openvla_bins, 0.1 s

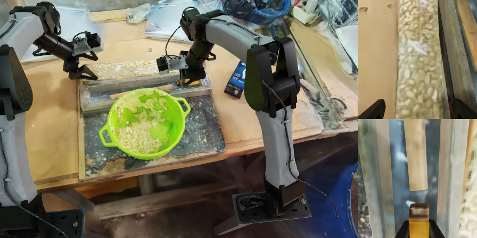R 18 -130 853, -30 49 82, -20 -87 45, 22. L -283 -173 840, 58 31 75, 12 88 -46, 81. Camera 736, 5 -48 -88

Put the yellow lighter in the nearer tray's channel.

128 127 128 128 128 128 103 128 128 128 128 128 128 225
